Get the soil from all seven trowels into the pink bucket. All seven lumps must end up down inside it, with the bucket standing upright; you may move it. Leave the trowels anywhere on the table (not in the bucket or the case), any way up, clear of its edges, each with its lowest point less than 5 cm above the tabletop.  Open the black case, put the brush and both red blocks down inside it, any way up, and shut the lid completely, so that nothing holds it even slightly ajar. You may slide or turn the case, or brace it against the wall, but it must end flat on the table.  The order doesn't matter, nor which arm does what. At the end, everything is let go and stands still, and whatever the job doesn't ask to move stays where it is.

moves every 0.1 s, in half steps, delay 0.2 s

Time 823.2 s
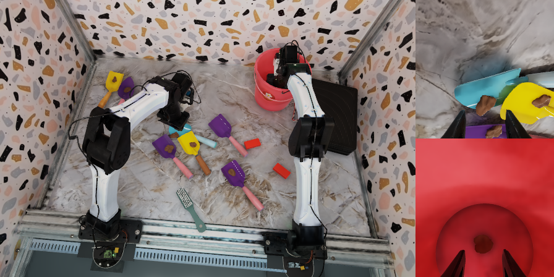C563 R576706419500587548600500501039 L476711369502600507587501450038

R502334491535502502500 L482498502518502490500
R512348483534506504505 L497486515520502489500
R521360485534508506505 L509488520518502490500
R556404476529514510507 L516494517515502492500
R586438472524520515505 L519496512513502493500
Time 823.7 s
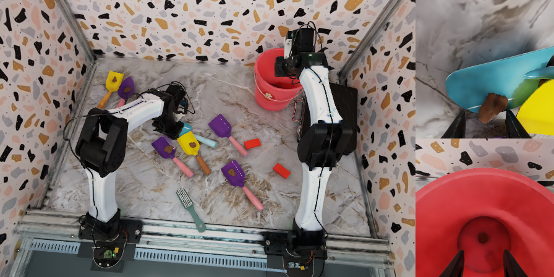C563 R577673416500574567600500501044 L471720365502600507587502450038

R608486468516522515506 L519500510511502495500
R613512473513522513500 L518506508511502495500
R582538481507516511500 L515512503507502496500
R550552486502508508500 L514520497
R516532500503502505500 L514518497
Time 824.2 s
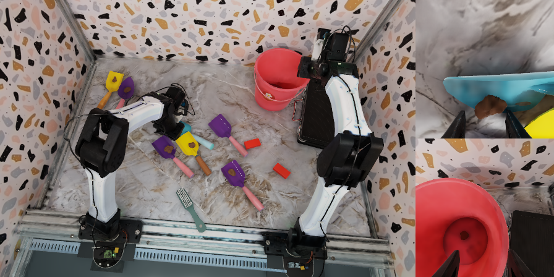C563 R599671406506570571599506485051 L471722366504599510586502450038

R496510507505498505500 L514518497
R493488514509498502500 L514518497500502500495
R495484514509500502500 L512518497500502500495
R496488509507500503500 L511518495500502500494
R496490507 L508518498500500500494
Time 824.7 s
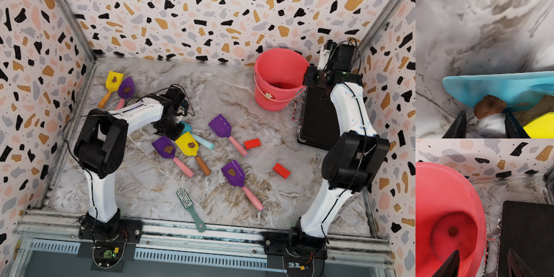C563 R601676405506570571598508484051 L472722366505599512586502449034

R495492505 L508518498500500500494
R497496505 L504518499500500500494
L504518499499500502494
L502516500499500502494
L502500500499500502494
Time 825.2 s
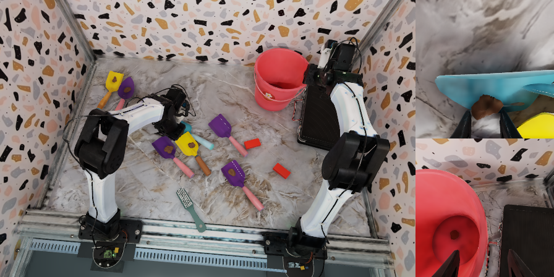C563 R601675406505569572598509484051 L473722365506599512586501449024

L500486500499500502494
L500462500499500502494
L500438502500500502494
L503428503502500501495
L503426503504500501507
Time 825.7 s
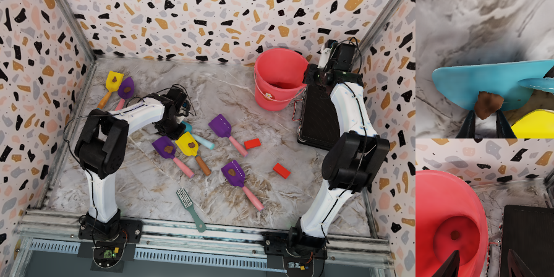C563 R601675406505569573598509484051 L473720365506599510586500448018

L503438503
L503448503508500498500
L504454507508500498500
L506456509509500496500
L509456510509500496500
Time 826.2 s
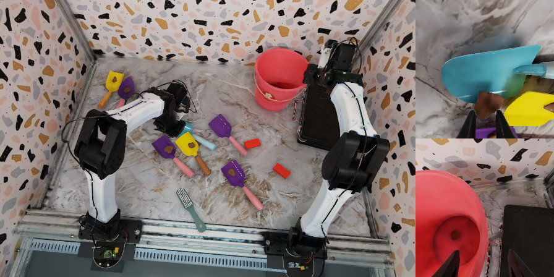C563 R601675406505569573598509484051 L473716364504600507586501448018

L509456512511500495500
L509460512511500495500
L506474509508500498500
L501490504
hold
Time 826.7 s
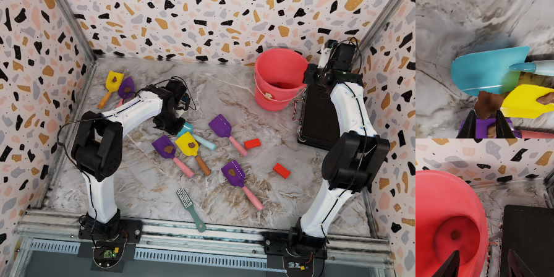C563 R601675406505569573598509484051 L473710366506599512586501448018

L500508498
L500508498
L500508498
L502508500
L501508498
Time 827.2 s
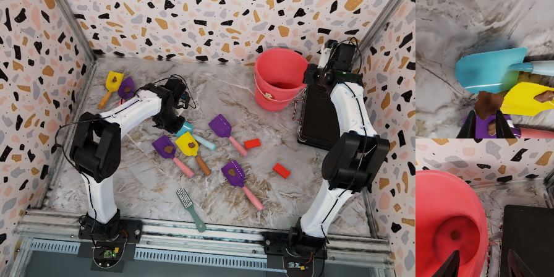C563 R601674406505568573598509484051 L473710366505599512586502449017

L500508498
L500508498
L500508498
L500508498
L500506498
L500506498
L500506498
L500504498
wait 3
R498512519
R497524538500498500500
R497542550
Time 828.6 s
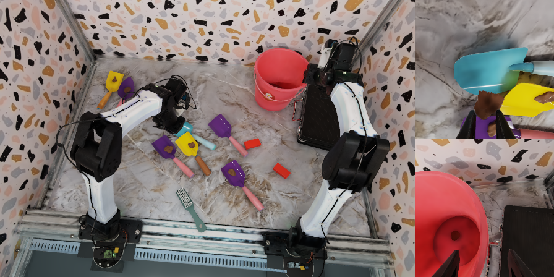C563 R601674407505568573598509484051 L473711365505599511586502449017

R499560549
R502560545
R504550542
R503524530
R503508520
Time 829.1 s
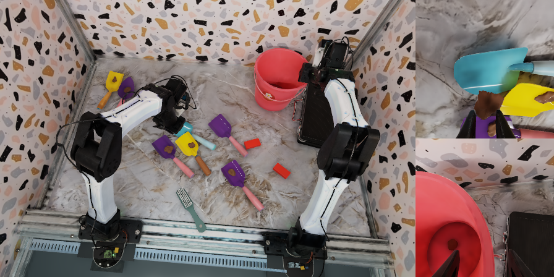C563 R600684415504570571598509485051 L473711365505599511586502449017

R500504510502502500492
R500510508500502498492
R501510506500502498460
R501510504498500500460
R505510503498502500474
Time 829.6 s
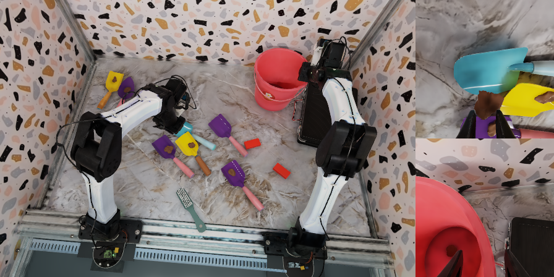C563 R600683417504568573599509486027 L473711365505599511586502449017

R504508501498500500482
R504492499498502500482
R504476499498500500482
R504450499
R501426496
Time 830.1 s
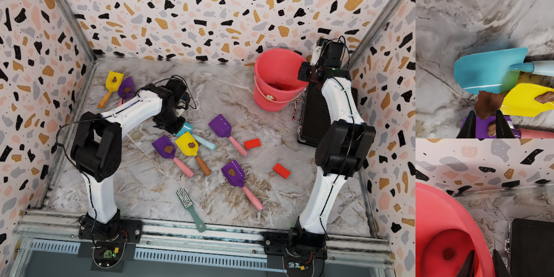C563 R600683418505569572599509486018 L473711365505599511586502449017

R501414496
R500416492
R500446490
R499478488
R498496490
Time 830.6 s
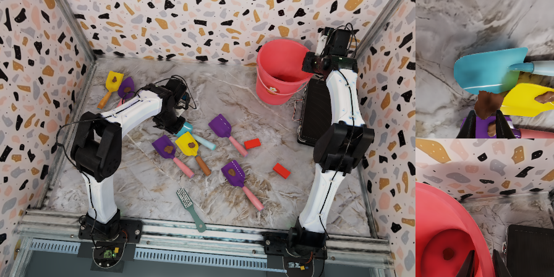C563 R601671419505568573599508485018 L473711365505599511586502449017

R499494494
R499486496
R500476498
R500472500508500500490
R500472500506500501490
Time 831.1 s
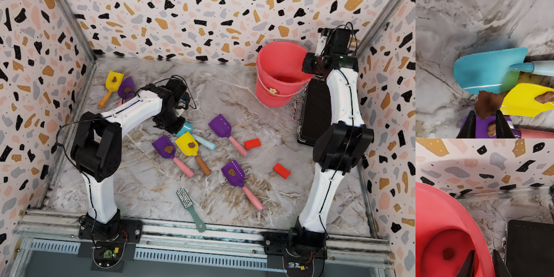C563 R600674418505571570598508485018 L473711365505599511586502449017

R500472500506500501490
R500474500506500501490
R500478498
R500484498
R500484498
R500484498
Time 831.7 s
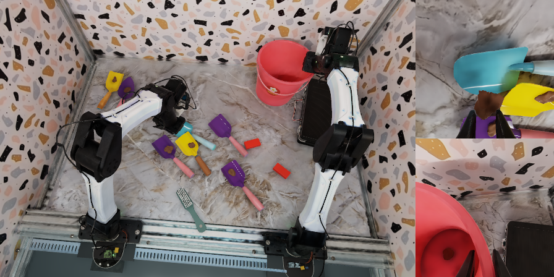C563 R600673418505570571599508485019 L473711365505599511586502449017

R500484498
R500486498
R500492500
hold
R502504501
R502504501
R502504501
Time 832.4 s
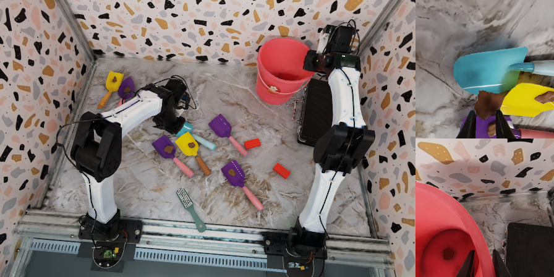C563 R600670418504569572599509485019 L473711365505599511586502449017

R500504502
R500504502
R500504502
R502504501
R472506503500504498490
R440508506499508496490
R396508510499508496490
R357512513
R340514511499500496490 L492470492501496498500
R348514509503502495490 L485440481503494497500
R364522506503506495490 L482400484513492493500
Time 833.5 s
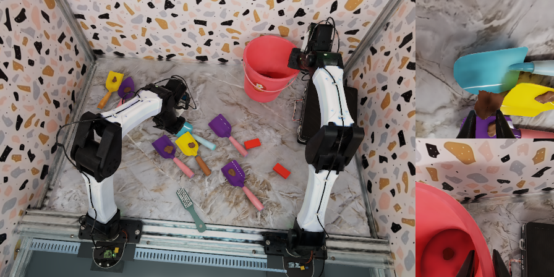C563 R579670420504568573599509486019 L473711365505599511586502449017

R373530503503508495490 L485366489522492487500
R376542498501508496490 L493350506529490483500
R373552495499508494490 L497350521531490482500
R380564487495506495490 L503352538533490482500
R387572482492506494490 L506354544533490482500
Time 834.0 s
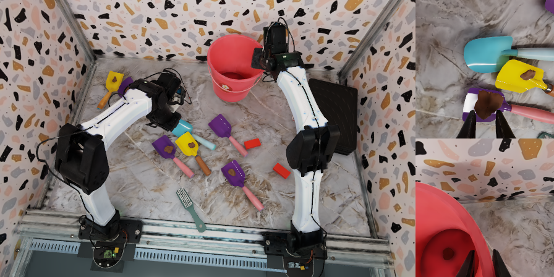C563 R549668418502566576599509490019 L472691363509597521587502451017

R396572475490506494490 L505366540533490482500
R403570472490508492490 L505374538531492482500
R417570480490506492490 L498410525523492486500
R429570486492502494490 L496438517516494490500
R463576492490504492490 L492462510511494493500
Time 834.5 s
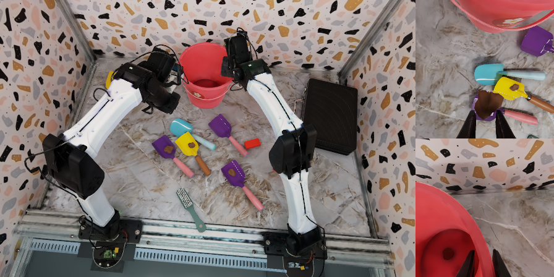C563 R524674413499567575599510493019 L474671370517591537589502454017

R493582497489506488490 L494466510509494494500
R509574502489508488490 L494466510509496494500
R511572504491508488490 L494466510511496493500
R517566502491506488540 L496468509511496495500
R523562501491506488540 L499472506509498496500
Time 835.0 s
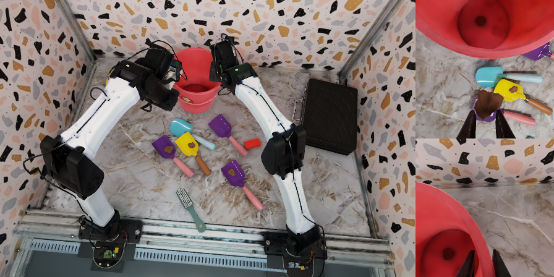C563 R519678411497568573599511494019 L474670370517591538589502455017

R523558501491506488540 L502480508507498496500
R519556495490504486516 L504490507
R519552493490504486511 L501500506
R519554492489504486500 L501502504
R520550491489504486500 L501502504
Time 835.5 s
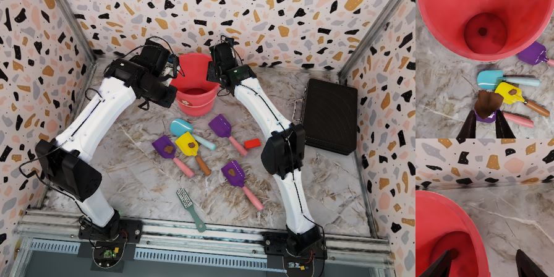C563 R518680412497567574599512493072 L473666371519589541590501456017

R519546492490504486500
R519544492490504486500
R515532494493502489500
R510518498496502493500
R506514499497500495500
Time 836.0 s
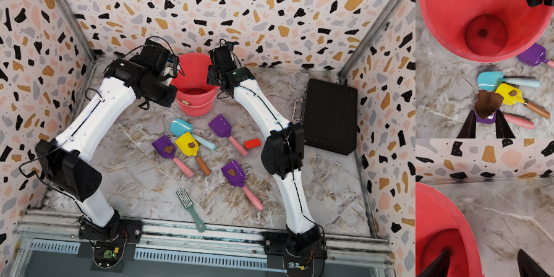C563 R520684412501569572599508491072 L473666371519589542590501456017

R503510497
R501512498
R500510498
R500508498
R500506500
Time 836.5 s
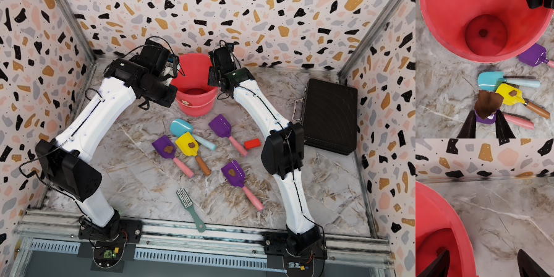C563 R521685411503569572599506491072 L473666371519589542590501456017

R500506500
R498506500
R498504500
R498504500
R498504500
R498504500
hold
R498504500
R498504500
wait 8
R502480475496500499500 L517490539522502499500
R506460449491502498500 L533480580542502496500
R501414444504500501500 L556492614545504498500
R496358450523496509500 L567514628535504502500
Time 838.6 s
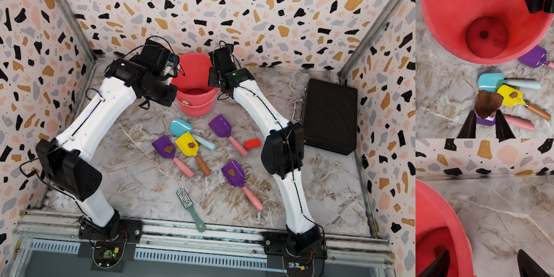C563 R522687410504572569599504491072 L474664375519585548590503457017

R518352444533494509500 L577534636524506505500
R544368444539492507500 L578532638520506506500
R582414438537494501505 L561546619512504505500
R603442441537494500505 L549564602504502507500
R627462439538496497506 L528594567490502511500
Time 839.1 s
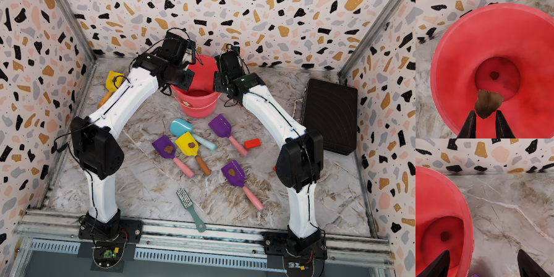C563 R527677396501568574600505494074 L487672402519578559590511457017

R637468435538496495500 L513616544483500514500
R647482428536500487500 L499628521477500516500
R638486430536500487500 L491624514481498515500
R622476434543496490506 L489608507484498512500
R617468437545496489506 L489608498484498510500
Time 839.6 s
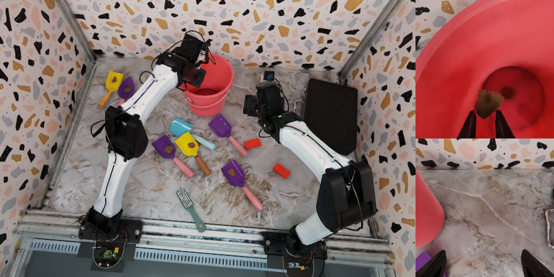C563 R559684378507560580600499492079 L493691413515582555589513456017

R613466440549496489506 L491616490480500509500
R614468442550496486500 L489640480474500510500
R611478441548498485505 L492636475471500509516
R611484441545500483500 L491598478477500507516
R595494449534504486500 L495540489490500502510
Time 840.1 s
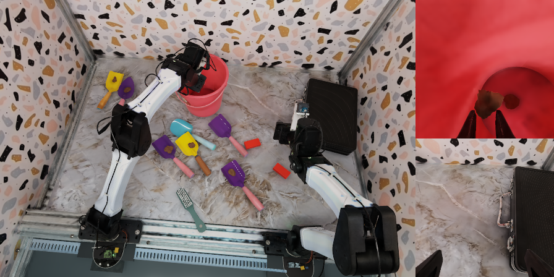C563 R586693360515547587599494486089 L492706413510586550589515456022

R578504455522508489500 L496510493
R539484481519502492500 L496506493
R510468500517496492500 L496506493
R496458511517492494500 L497504495
R495462512515494494500 L497500497
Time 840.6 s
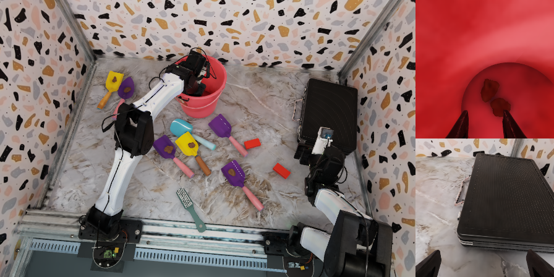C563 R603700350524541588597492477091 L492711412509588546588515455032

R496466509513496495500 L498496499
R496470509511496495500 L498496499
R499474506510498498500 L498492500
R499480504508498498500 L499488502
R500486502 L499488502
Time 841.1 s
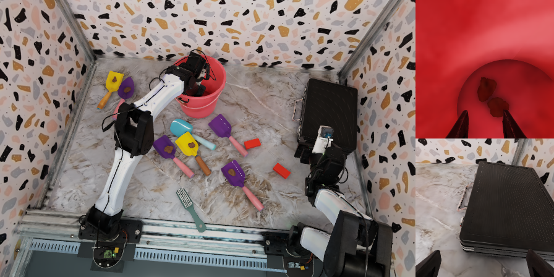C563 R602697351522537590597491479091 L491712411509589545588514455032

R500494502 L500488502
L500488502
L500488502
L500488500
L500488500
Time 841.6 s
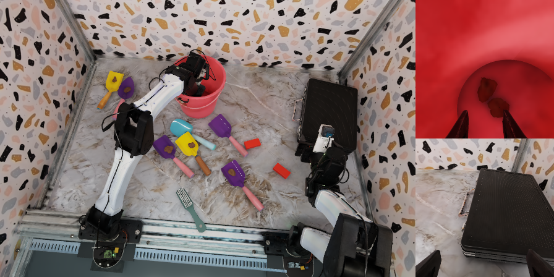C563 R602695351522534591598491480091 L491712412509589545588514455032

L500490500
L502494500
hold
L502504500
L502506500
L502506500
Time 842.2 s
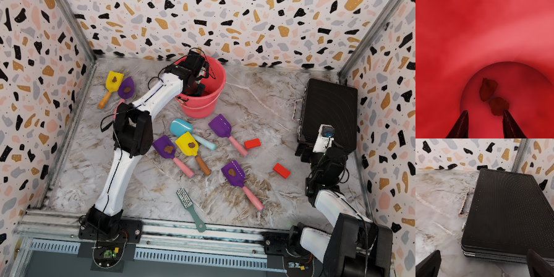C563 R602696351522535591598491480091 L491710412510588546589514456032

L501506498
L501504498
L502506500
L502506500
L500504500
R513484528513508476500 L498474492
R524468556526514455500 L494444485
R509514574515506451500 L505386497511502487500
R491546576504496458500 L519334510525502474500
R522536548497504470500 L518298498529510466500
R555524516493516479500 L512286481531516464500
R579496486492528485500 L510330438516536482500
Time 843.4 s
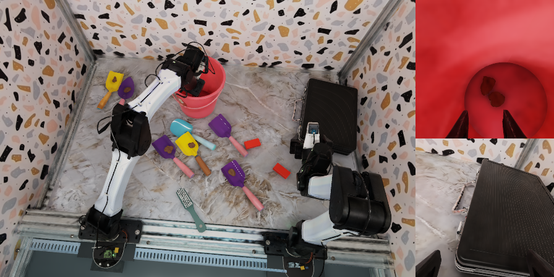C563 R602709362527535590594471483091 L492695411515585551589511455032

R587496467487534489500 L515388406504556501500
R587492459484536492500 L541460371494582520500
R597488450481542490500 L562512346486602536500
R610474443488552484500 L581544329485614541500
R619460439495560479500 L590546323489622540500
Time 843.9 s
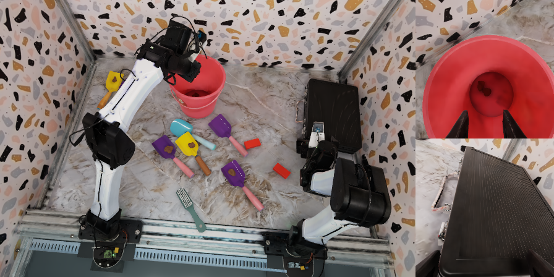C563 R614708358541538583590465472091 L495667397533580550573512432032

R604464445497556478500 L580552325492622535500
R599466448497552480500 L569554332493620532500
R597468448497552480500 L563570339494618528500
R597468448499552480500 L560584344494616526500
R598450454505552478500 L557602349491612525500
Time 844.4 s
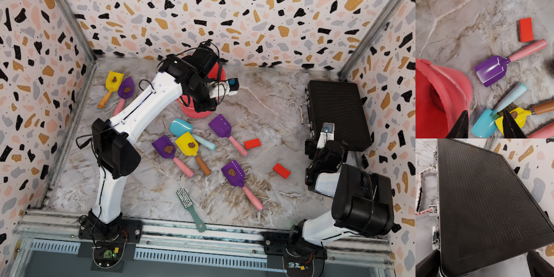C563 R619707356548539578586463465092 L512678365538591518506517402032

R601432458509554479500 L554608356491610521500
R601414456509554479500 L549618367488600519500
R598396454508554480500 L542636375485590522500
R598374454511552477500 L529630397483570523500
R599356458515552476500 L521612417482552519500
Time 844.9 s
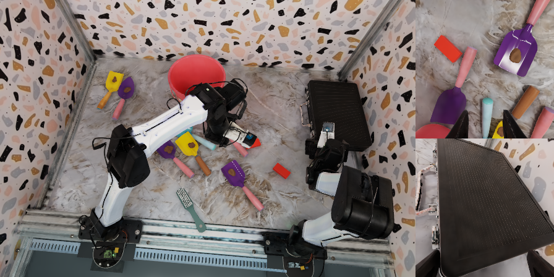C563 R619706355548542577587463467092 L523694339527596494444511418032

R602338463523554474500 L510572448486532511500
R603330465528554473500 L499544471487518507500
R599384460523554474500 L494530485489510505500
R595438457515550476500 L492530485489506505500
R582500454502546483500 L492530485489504505500
